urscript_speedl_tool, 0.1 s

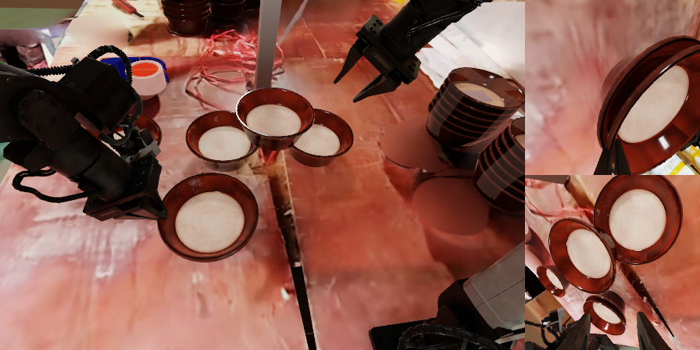R 162 249 399, -41 90 17, 78 44 -44, 41. L -138 384 225, 43 90 3, 90 -43 10, 2. Camera 465, 5 78 63, 100 -7 0

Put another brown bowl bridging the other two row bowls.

speedl(in_tool([0.000, 0.000, 0.000, 0.00, 0.00, 0.00]), a=5) # right
rq_move(139) # right
speedl(in_tool([-0.003, 0.046, -0.086, 0.06, -0.02, 0.03]), a=5) # left
rq_move(255) # left
